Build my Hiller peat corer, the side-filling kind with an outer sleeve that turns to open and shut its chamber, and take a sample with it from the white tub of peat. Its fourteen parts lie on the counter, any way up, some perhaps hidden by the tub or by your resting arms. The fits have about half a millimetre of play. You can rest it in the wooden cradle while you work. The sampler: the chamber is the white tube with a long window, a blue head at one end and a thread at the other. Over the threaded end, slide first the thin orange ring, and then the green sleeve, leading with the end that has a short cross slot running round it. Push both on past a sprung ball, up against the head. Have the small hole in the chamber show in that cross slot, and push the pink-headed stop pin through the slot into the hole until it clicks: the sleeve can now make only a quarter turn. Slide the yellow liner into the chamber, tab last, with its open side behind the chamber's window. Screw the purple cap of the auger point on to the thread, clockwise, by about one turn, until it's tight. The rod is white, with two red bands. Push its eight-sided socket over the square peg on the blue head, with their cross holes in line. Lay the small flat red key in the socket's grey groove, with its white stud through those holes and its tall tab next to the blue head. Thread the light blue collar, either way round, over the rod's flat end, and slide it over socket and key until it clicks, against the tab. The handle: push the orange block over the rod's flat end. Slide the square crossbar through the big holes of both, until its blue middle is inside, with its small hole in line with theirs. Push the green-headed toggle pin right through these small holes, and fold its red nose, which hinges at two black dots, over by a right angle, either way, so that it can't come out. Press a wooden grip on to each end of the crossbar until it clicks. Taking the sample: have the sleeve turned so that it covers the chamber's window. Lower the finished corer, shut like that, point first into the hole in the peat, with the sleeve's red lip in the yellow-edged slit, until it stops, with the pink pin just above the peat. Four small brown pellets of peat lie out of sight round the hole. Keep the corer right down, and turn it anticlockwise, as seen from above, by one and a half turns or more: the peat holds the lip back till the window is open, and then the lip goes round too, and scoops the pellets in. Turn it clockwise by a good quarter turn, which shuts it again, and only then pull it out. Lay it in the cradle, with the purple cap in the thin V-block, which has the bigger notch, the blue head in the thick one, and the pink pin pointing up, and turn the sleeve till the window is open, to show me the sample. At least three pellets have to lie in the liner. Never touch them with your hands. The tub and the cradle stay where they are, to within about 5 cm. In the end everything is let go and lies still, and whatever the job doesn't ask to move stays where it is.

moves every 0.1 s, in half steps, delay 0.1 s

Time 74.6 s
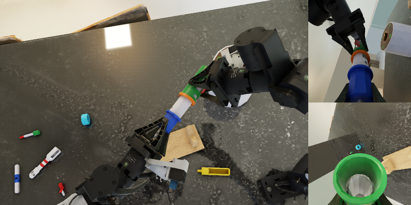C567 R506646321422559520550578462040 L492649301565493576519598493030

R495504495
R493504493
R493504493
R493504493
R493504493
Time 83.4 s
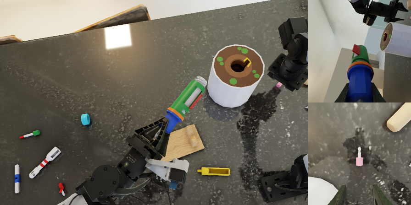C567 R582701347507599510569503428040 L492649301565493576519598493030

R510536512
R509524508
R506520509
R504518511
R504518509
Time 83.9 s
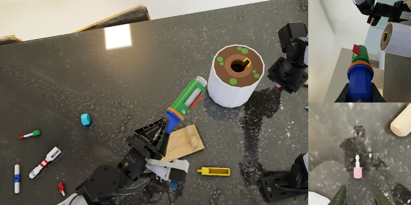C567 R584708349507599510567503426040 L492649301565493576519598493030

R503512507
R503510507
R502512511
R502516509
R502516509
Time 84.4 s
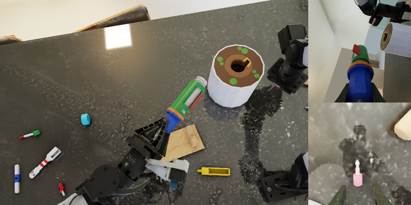C567 R585711349507599510567503426040 L492649301565493576519598493030

R501510506
R501504506
R499500506
R499500506
R499500506
R498500508
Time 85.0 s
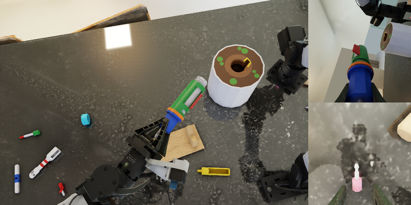C567 R585713349507599509567502426040 L492649301565493576519598493030

R499500506
hold
hold
hold
hold
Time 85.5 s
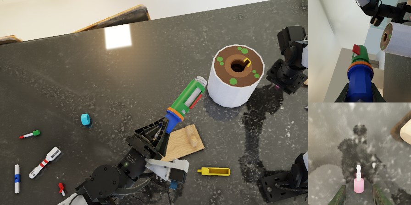C567 R585712350507599511568503427040 L492649301565493576519598493030

R500500502
R499498504
R499498504502502500461
R497498504502502500461
R497498504502502500487
R498496502502500500489
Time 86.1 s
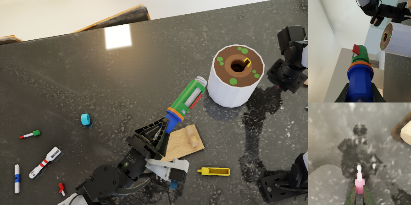C567 R585713350507599511568503427012 L492649301565493576519598493030

R498496502502500500489
R498498502500500500489
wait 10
R502498502
R501498504
R499498504
R499498504
R499498504
hold
hold
hold
hold
R500466498
R501434496
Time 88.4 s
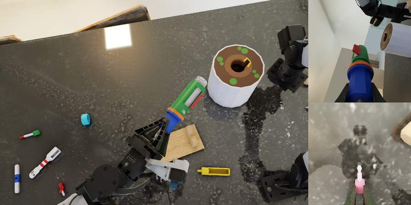C567 R585712350507599510568502427012 L492649301565493576519598493030

R516392489510492502490
R532362480522484502490
R517346465534464505490
R494348456539446508490
R447364449541426510490
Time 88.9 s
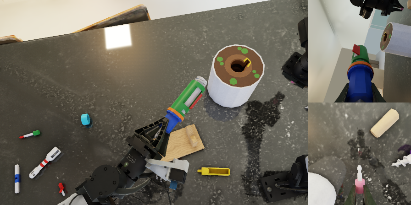C567 R588690343505599515573507432012 L492649301565493576519598493030

R415382443542412512490
R391398434542404512490
R376410423542398514490
R379422409542398514490
R385432400542398514490
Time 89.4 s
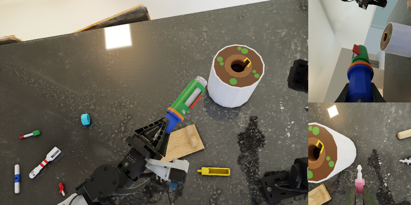C567 R571664330482589542595527483012 L492649301565493576519598493030

R393444391542400512490
R398454386543400510490
R406466386543402510490
R412474387543404508490
R407492415539414508490
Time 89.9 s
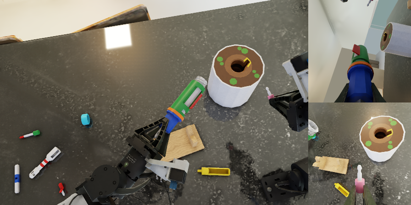C567 R550649308445570545580529552012 L492649301565493576519598493030

R401510444532428504490
R390544481517458497490
R381566505510482492490
R386584510500502488490
R399590505498514487490
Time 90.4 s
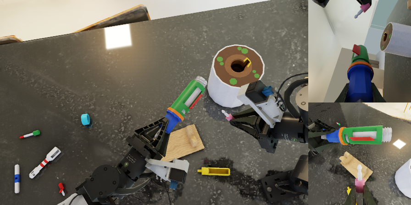C567 R524649298424558528546519586012 L492649301565493576519598493030

R424560505499518494490
R443536511500518498490
R473518515502516500490
R492512509502510500490
R503504505502506502490
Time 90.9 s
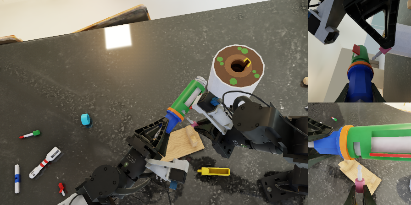C567 R508659299429563531552518583012 L492649301565493576519598493030

R504502503
R502502500
R502502500
R504506499
R504506499
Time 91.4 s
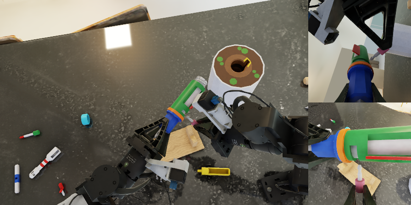C567 R508658299428562532553518583012 L492649301565493576519598493030

R504506499
hold
hold
hold
hold
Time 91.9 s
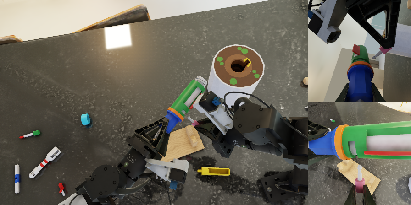C567 R509659299428562533553518583012 L492649301565493576519598493030

R498496500502500500490
R496494499504498501490
R494492501
R493492503
R493494503
R493494503
R493494503
R495494503
R495494503
R496492501
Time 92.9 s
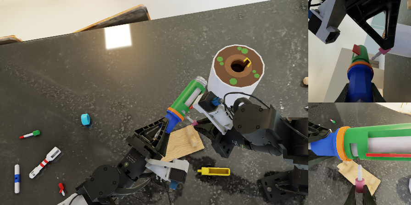C567 R508659299428561533553518583011 L492649301565493576519598493030

R496492501
R496490501
R498488502
R498490502
R500494500
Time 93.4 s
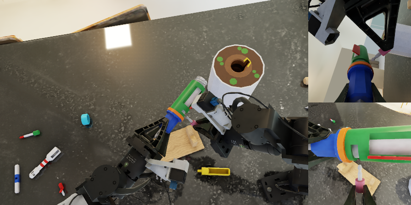C567 R508659299428561533552517583011 L492649301565493576519598493030

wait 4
R500498500
R498496502
R496496501
R495496503
R495500503
